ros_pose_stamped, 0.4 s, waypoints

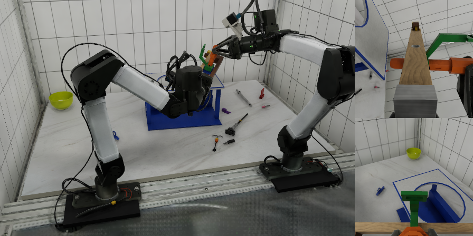R 293 -120 343, 49 84 -24, 87 -50 3, 23. L 220 -56 265, 87 -49 0, -13 -23 97, 24. Camera -759 259 685, 85 -19 -49, -22 -98 0
right_pose: {position: {x: 0.2932, y: -0.1198, z: 0.3433}, orientation: {x: -0.678, y: -0.403, z: -0.537, w: 0.299}}
right_gripper: {position: 0.0227}
left_pose: {position: {x: 0.2205, y: -0.0556, z: 0.2646}, orientation: {x: 0.653, y: 0.274, z: 0.434, w: 0.557}}
left_gripper: {position: 0.0239}

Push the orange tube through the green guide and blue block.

right_pose: {position: {x: 0.2976, y: -0.1171, z: 0.3202}, orientation: {x: -0.693, y: -0.396, z: -0.524, w: 0.296}}
right_gripper: {position: 0.0000}
left_pose: {position: {x: 0.2203, y: -0.0567, z: 0.2628}, orientation: {x: 0.653, y: 0.272, z: 0.430, w: 0.561}}
left_gripper: {position: 0.0000}
